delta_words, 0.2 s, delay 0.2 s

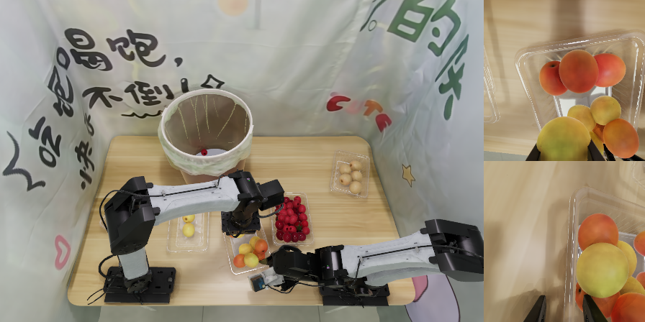R 77 868 189, -58 79 20, -28 -42 86, 34. L -2 801 277, -7 100 -3, 99 7 8, 34. Camera 898, 1 84 54, 100 -1 0

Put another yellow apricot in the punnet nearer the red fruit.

R right 11 up 25 near 4 tipleft 2 open 1 L left 25 up 35 away 4 tipaway 2 cw 21 tipleft 1 close 5
